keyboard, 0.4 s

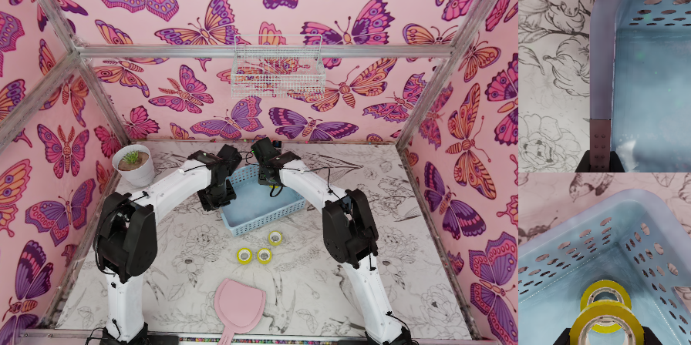R 48 750 567, 6 84 53, 99 -1 -11, 46. L -138 735 447, -9 98 18, 90 0 43, 12. Camera 815, -1 79 62, 100 1 0

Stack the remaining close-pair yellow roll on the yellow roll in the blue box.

R> d3 f15 w1 k1 l1 x16 L> x12
